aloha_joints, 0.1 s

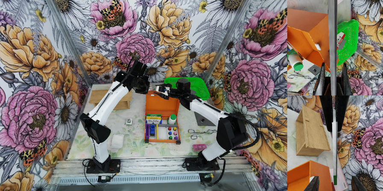R joints 21 91 66 8 -37 -51, 399 -35 288, 48 85 -22, 73 -25 64, 45. L joints -35 105 122 -65 6 -105, 374 24 338, 49 -46 -74, 75 -20 63, 5. Camera -155 65 881, 65 -2 -76, -2 -100 0
[-0.614, 1.835, 2.138, -1.136, 0.100, -1.833, 0.05, 0.368, 1.586, 1.152, 0.139, -0.646, -0.896, 0.48]

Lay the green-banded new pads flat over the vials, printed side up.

[-0.613, 1.839, 2.138, -1.136, 0.100, -1.831, 0.00, 0.381, 1.614, 1.182, 0.129, -0.647, -0.905, 0.49]
